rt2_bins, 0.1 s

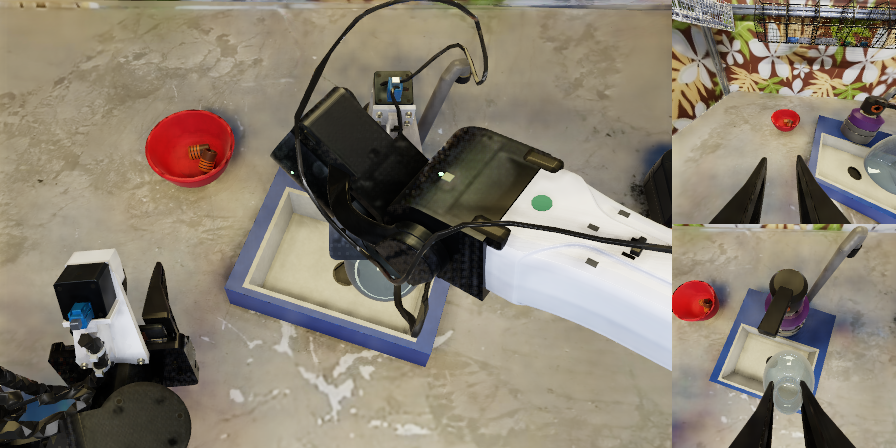R 302 -47 173, 56 -1 -83, 0 -100 1, 25. L 232 169 175, 98 7 -17, 8 -100 2, 30. Camera 4 0 696, 48 0 -88, 0 -100 0

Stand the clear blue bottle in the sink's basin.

0 128 129 128 128 128 128 206 128 128 128 128 127 128 173
